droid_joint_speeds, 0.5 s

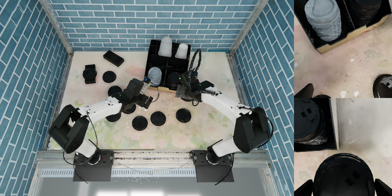R joints 27 86 59 -40 18 37, 326 -195 112, 46 -10 -88, -23 -97 -1, 91. L joints -39 88 50 -8 -2 -1, 318 46 112, 55 -43 -72, -61 -79 0, 94. Camera -139 46 936, 47 -1 -88, 0 -100 1

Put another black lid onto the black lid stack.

[0.11, 0.41, 0.49, -0.16, 0.07, 0.19, 0.06, 0.27, -0.33, -0.49, 0.11, 0.22, 0.23, 0.00]
